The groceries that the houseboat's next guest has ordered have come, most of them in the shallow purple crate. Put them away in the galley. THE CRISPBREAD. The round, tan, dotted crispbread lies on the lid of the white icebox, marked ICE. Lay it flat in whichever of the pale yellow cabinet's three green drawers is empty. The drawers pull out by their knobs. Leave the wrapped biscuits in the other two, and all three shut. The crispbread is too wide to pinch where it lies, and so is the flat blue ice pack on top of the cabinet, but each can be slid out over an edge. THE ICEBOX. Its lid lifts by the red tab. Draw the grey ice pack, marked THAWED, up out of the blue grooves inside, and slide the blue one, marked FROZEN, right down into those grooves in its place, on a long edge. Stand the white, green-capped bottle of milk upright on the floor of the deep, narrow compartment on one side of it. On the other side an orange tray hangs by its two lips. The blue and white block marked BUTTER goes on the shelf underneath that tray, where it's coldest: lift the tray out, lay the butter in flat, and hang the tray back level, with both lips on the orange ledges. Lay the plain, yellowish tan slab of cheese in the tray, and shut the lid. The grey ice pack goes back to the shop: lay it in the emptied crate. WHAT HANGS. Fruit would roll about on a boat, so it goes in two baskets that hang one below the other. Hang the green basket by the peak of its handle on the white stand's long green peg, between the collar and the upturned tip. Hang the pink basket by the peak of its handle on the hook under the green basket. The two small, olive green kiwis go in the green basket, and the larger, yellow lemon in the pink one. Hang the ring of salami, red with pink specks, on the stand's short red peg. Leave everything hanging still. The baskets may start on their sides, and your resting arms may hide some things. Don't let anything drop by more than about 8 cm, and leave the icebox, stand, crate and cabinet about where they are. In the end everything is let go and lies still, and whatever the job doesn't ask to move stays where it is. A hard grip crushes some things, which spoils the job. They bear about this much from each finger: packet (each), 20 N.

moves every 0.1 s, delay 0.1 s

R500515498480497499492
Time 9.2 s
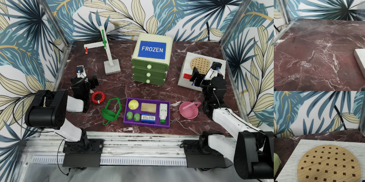C561 R583663371509517598599509489089 L420686381482530594598504517089

R499530495460494499492
R501518499452493498484
R501508500451492498484
R502510497449492498484
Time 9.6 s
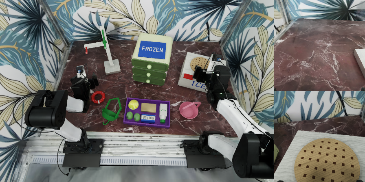C561 R585660376506545589599506490069 L420686381482530594598504517089

R502513492447492498484
R502509490448492498486
R502503489450492499492
R503500491456493499500
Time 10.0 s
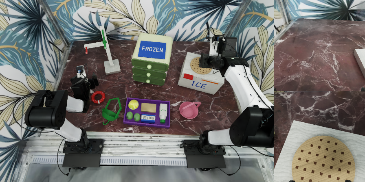C561 R586657383503575566600502493051 L420686381482530594598504517089

R503498491461494499500
R502499495472495499500
R502497501481497500500
R502501494487498500500
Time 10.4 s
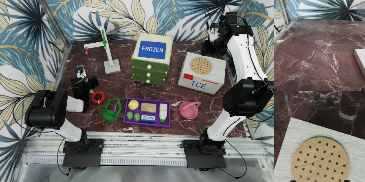C561 R588653390501591542600500498050 L420686381482530594598504517089

R502503491490498500500
R501506486492499500500
R501504490494499500500
R501503493496499500500
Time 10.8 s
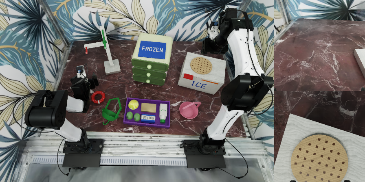C561 R588653389501593537600500498050 L420686381482530594598504517089

R501503494496499500500
R500502496497499500500
R500501498
hold
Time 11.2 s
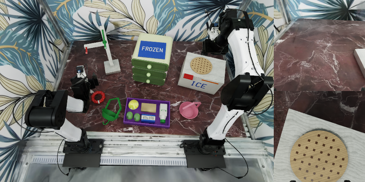C561 R588653387500594534600500499050 L420686381482530594598504517089

hold
hold
hold
hold
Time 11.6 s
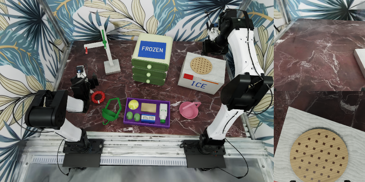C561 R588653387500594534600500499050 L420686381482530594598504517089

R500509516501500500500
R500518530502501500500
R499530545
R498537552
R498535550503501500500
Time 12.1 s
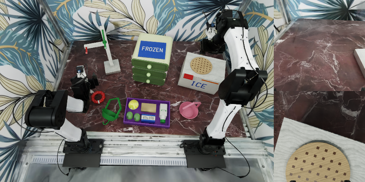C561 R589662397500595532600500499050 L420686381482530594598504517089

R498530546505501500500
R498522531505501500500
R497518519505501500500
R497513508504501500500
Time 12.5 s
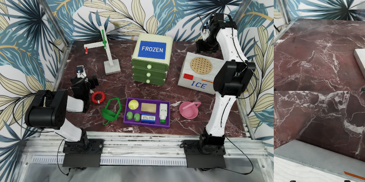C561 R590672408500594534600500499050 L420686381482530594598504517089

R496514501
R496510496
R500500500500500500500
R500500500
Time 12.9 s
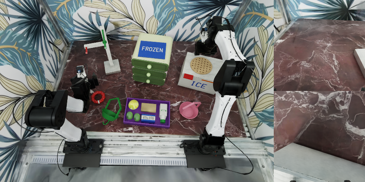C561 R590676408500594534600500499050 L420686381482530594598504517089

hold
hold
R499503498
R498502499
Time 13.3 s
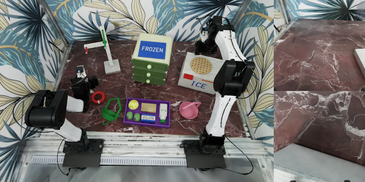C561 R590676408500594534600500500050 L420686381482530594598504517089

R499502499
R499502500
hold
hold
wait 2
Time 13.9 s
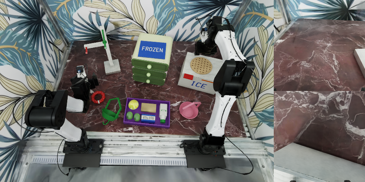C561 R590676408500594533600500500050 L420686381482530594598504517089

hold
R500499501
R499499503498500500500
R499498504
R500497504497500500500
R500490499497501500500
R500483498
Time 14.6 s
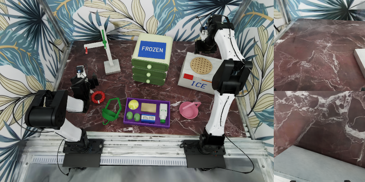C561 R590675410500595532600500500050 L420686381482530594598504517089

R500480499499501500500
R501482501501501500500
R501492499
R500500497
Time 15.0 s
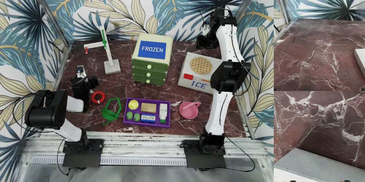C561 R590668412500594535600500500050 L420686381482530594598504517089

R500503497
R500502499
hold
hold
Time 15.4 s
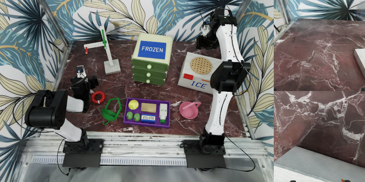C561 R590669411500594533600500500050 L420686381482530594598504517089

hold
R498505498502502500500
R495510497505503500500
R496514493504503500500
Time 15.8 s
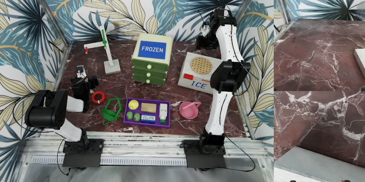C561 R590672410500595531600500499050 L420686381482530594598504517089

R496503496506501500500
R496497500507500499500
R496501499505500499500
R496503492504500499500
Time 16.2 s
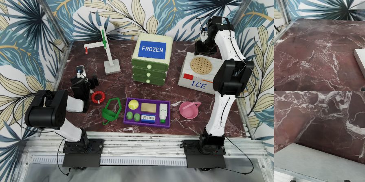C561 R590676408500595533600501498050 L420686381482530594598504517089

R496505484
R496505474
R496504465
R496505457496500500500
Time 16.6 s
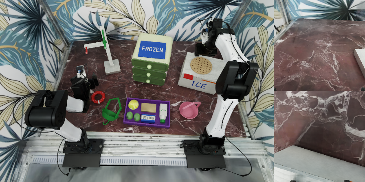C561 R590676406501592539600500498050 L420686381482530594598504517089

R497505454495500500500
R498505456495500500500
R499505457495500500500
R499506460494500500500
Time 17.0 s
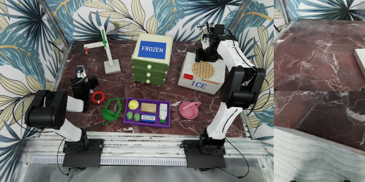C561 R589676395501592539600500498050 L420686381482530594598504517089

R500506462494500500500
R500501471493500500500
R499497476493500500500
R499488483493500500500
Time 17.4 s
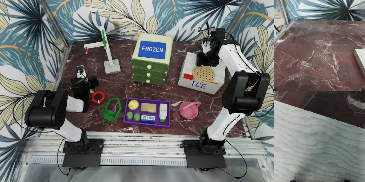C561 R588676389500593536600500498050 L420686381482530594598504517089

R499478488495500500500
R500473495498501500500
R501476502501500499500
R501488500
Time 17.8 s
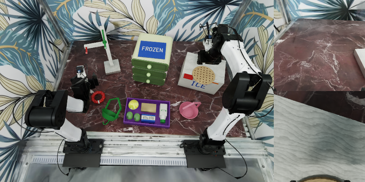C561 R588668388500594535600501498050 L420686381482530594598504517089

R501497497
R501501496
R501500497
hold
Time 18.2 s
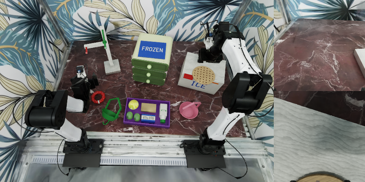C561 R588668387500594534600501498050 L420686381482530594598504517089

hold
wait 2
R506483498505506499500 L501518482485493489492
R511468496509511498500 L501535463470486479492
R519446490519519497500 L503529456466481472484
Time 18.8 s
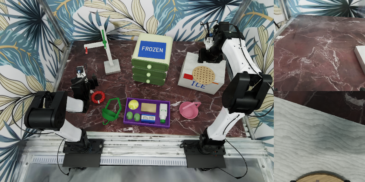C561 R588667387501594534600500496050 L421689377482539590598499521082

R525426484527524496500 L506521456466480470484
R526428481528523496500 L508519455466480470484
R524440483524520497500 L509519453466481470484
R517465489516515498500 L511516453467482470484
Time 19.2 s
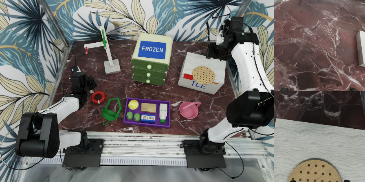C561 R594645381514582555597500477050 L423688369482565574589479539058

R512482493510510499500 L513512454468482470484
R508492497506507499500 L514508455469482469486
R506493499505505499500 L513504456470482469492
R505492500505504499500 L513504456470482469500
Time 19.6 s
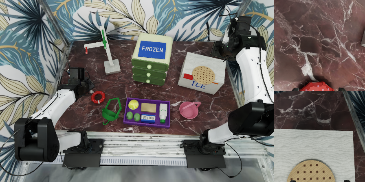C561 R596642379518580558596500471050 L426688361492583555577470556039

R504493500505503499500 L514504456469483469500
R504493500505502499500 L515503458469484469500
R503493500505502499500 L515501459470484469500
R503492500504502499500 L513499464474486473500
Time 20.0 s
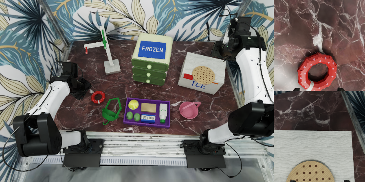C561 R596642379519579558595500469050 L427688353510594532556468576038

R503494501503501500500 L512498468477487476500
R502498501 L508498476482490482500
L505498483487492487500
L504498487491495492500
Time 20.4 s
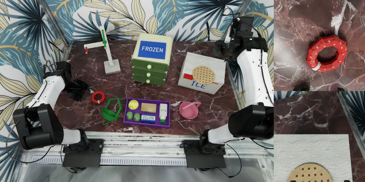C561 R598640379520577561595500468050 L428688346526595516539474588038

R498501500 L504497490493497494500
R498501500 L503497492495498496500
R498501500 L502497494495498497500
R498501500 L502498494496498497500
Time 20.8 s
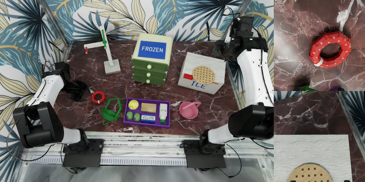C561 R598640379520577561595500468050 L429688345529595515538475589038

R498501500 L502498494496498498500
R498501500 L501498495496498498500
L501499496497499499500
L501499498
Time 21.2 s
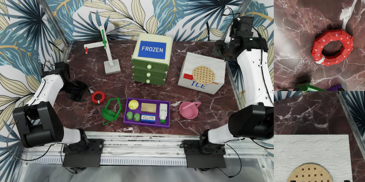C561 R597640379520577561595501468050 L429687344530595512536477590038

hold
hold
hold
hold
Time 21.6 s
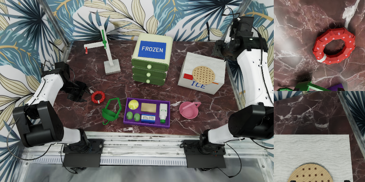C561 R597640379520577561595501468050 L429687344530595511535478591038

hold
L501513507503500501500
L502526513505499501500
L505535511503499501500
L508538507
L508530507
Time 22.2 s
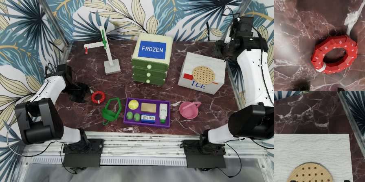C561 R597640379520577561595501468050 L430694345530594512534477591038

L507525507502500501500
L506523506
L506524505
L506523500500501501500
